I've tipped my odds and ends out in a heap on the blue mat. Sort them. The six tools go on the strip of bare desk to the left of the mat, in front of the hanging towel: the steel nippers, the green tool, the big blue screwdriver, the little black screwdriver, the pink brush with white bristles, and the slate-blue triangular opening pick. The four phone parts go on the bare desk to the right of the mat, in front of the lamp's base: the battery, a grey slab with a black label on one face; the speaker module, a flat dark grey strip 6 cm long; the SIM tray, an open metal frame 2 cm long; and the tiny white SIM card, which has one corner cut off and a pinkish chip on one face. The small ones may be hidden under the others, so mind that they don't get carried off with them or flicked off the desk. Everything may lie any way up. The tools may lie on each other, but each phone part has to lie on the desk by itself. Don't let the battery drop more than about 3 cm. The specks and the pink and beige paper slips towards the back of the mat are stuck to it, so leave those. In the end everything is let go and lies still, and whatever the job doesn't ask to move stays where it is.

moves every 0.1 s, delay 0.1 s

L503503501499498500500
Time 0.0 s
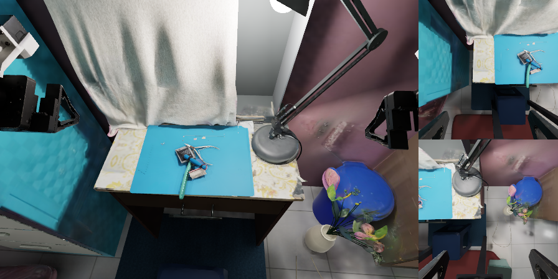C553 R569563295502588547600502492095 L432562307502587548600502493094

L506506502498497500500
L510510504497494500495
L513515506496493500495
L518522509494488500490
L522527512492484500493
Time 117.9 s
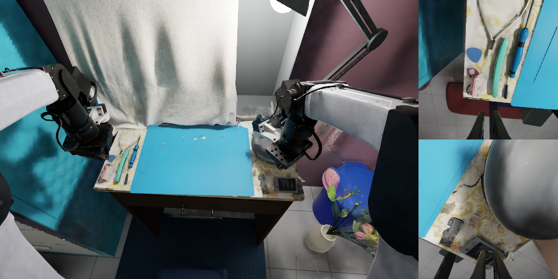C553 R546632321500600499581501559011 L425621324500600499600500506012

R502509507505497502500
R502506507505499502500
R502507505503500502500
R502506502
R502503502
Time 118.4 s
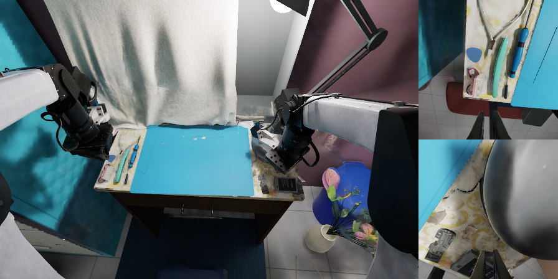C553 R546638322499600503578499563011 L425621324500600499600500506012

R502499502
R502496501
R502495500
R502495500
R502495499
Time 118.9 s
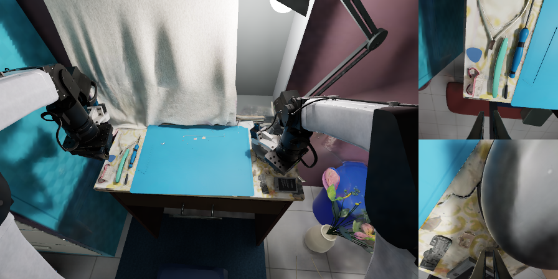C553 R546639322499600504578498563011 L425621324500600499600500506012

R502495499
R502495499
R502495499
R502495499
R502495499
R501495499
R501495499
R501495499
R501495499
R501495499
R501495499
R501495500501500500514
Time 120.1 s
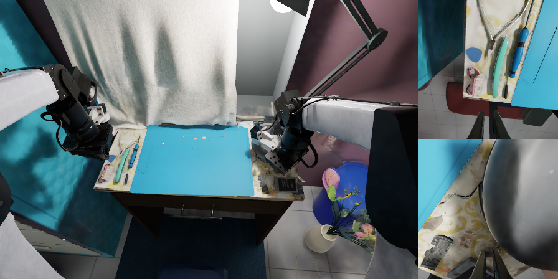C553 R546639322498600503578500563011 L425621324500600499600500506012

R501495499501500500509
R501495499
R501495500
R501495500
R501495500
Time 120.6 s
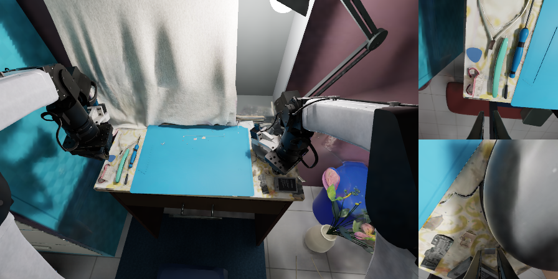C553 R546639322498600503578500563020 L425621324500600499600500506012

R501495500
R501489500
R501483500
R501467500
R501451501
R501440499504500501500
R501438493504500501500
R502447477
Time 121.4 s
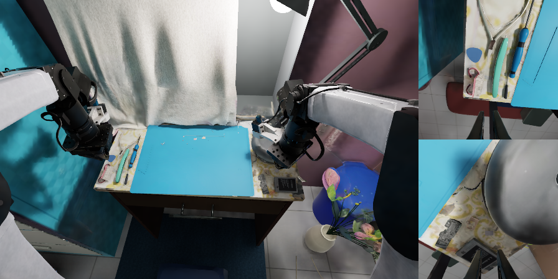C553 R546629322498600504577500563020 L425621324500600499600500506012

R502455467501501501500
R502463460
R502469456500501502500
R502476461
R501480468
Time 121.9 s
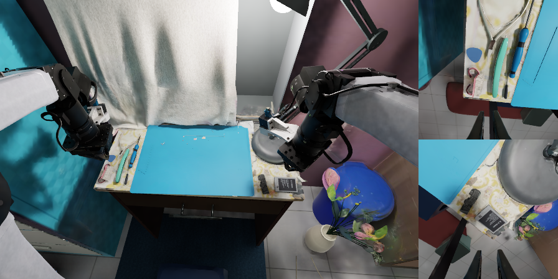C553 R546614310496600506577499563020 L425621324500600499600500506012

R501485477501501501500
R501489483
R501492490
R501494494
R501495497
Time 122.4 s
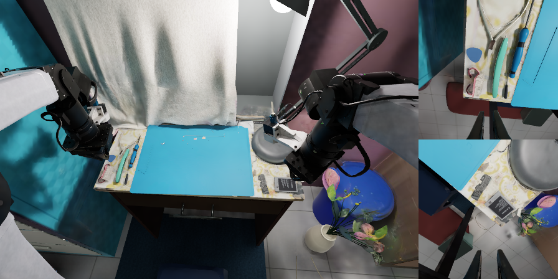C553 R546611303496600506577500563020 L425621324500600499600500506012

R500495497
R501494497
R501495497
R501494497
R501495497
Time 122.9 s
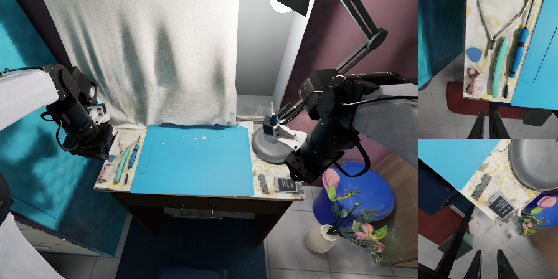C553 R546611303496600506577500563020 L425621324500600499600500506012

R501494498
R500494498
R500494498
R501494498
R501494498
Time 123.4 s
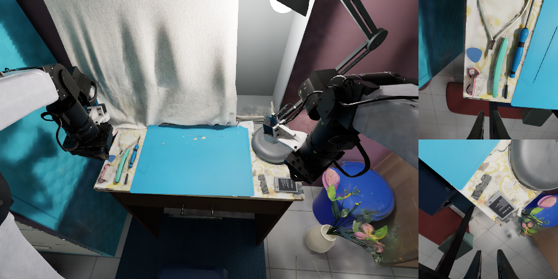C553 R546611303496600506577500563020 L425621324500600499600500506012

R500494498
R501494498
R501494498
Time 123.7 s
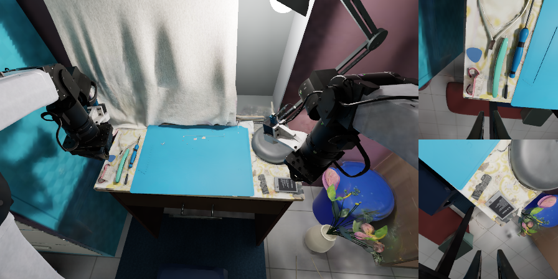C553 R546611303496600506577500563020 L425621324500600499600500506012

R500494498
R500494498
R501494498
R501494498
R501494498
R500494498
R500494498
done
